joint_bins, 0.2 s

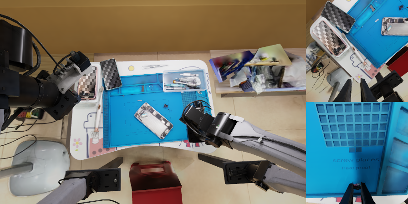R joints 52 95 54 -49 1 50, 160 -101 15, 0 -2 -100, 3 -100 2, 13. L joints 2 84 95 -91 10 43, 264 289 242, 16 -16 -97, -67 -74 1, 16. Camera 146 94 663, 23 -4 -97, -5 -100 3

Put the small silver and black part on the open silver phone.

128 117 128 128 128 127 0 128 128 128 128 128 128 43
